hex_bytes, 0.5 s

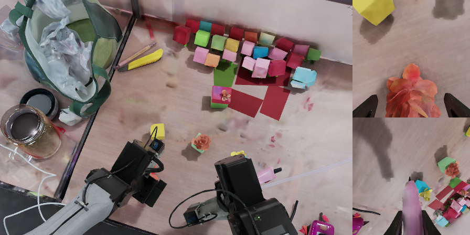R 125 797 124, 0 94 35, -38 -33 87, 26. L -86 912 180, 19 94 28, 82 0 -57, 91. Camera 953, 0 93 36, 100 0 0

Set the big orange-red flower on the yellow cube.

800800800800800800FFF7EF7FB87E8017CB803012
